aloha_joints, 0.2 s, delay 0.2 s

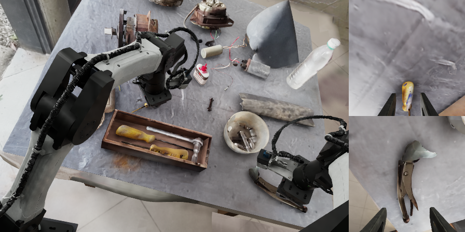R joints -33 88 57 -55 -1 -101, 224 -376 74, 7 -3 -100, 92 -37 7, 58. L joints -26 133 107 -59 2 28, 417 16 27, 7 -8 -99, -82 -58 -1, 33. Camera -3 3 717, 49 -7 -87, 16 -97 17
[-0.462, 2.315, 1.871, -1.031, 0.040, 0.492, 0.35, -0.581, 1.529, 0.995, -0.966, -0.013, -1.770, 0.62]

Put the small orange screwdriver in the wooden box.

[-0.461, 2.316, 1.861, -1.016, 0.046, 0.491, 0.24, -0.581, 1.529, 0.995, -0.966, -0.013, -1.770, 0.62]
